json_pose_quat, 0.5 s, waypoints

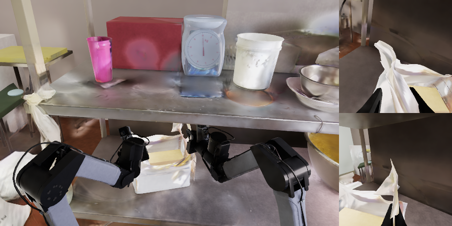R 475 5 233, 83 55 11, 56 -83 0, 2. L 401 215 198, 97 17 -18, 22 -92 32, 41. Camera -393 10 767, 88 8 -46, 9 -100 2
{"right": {"position": [0.475, 0.005, 0.233], "rotation": [0.215, -0.640, -0.194, -0.711], "gripper": 0.002}, "left": {"position": [0.401, 0.215, 0.198], "rotation": [0.051, 0.743, 0.190, 0.640], "gripper": 0.041}}

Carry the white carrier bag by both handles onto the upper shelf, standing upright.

{"right": {"rotation": [0.214, -0.641, -0.191, -0.712], "gripper": 0.000}, "left": {"position": [0.407, 0.213, 0.202], "rotation": [0.062, 0.737, 0.180, 0.649], "gripper": 0.000}}
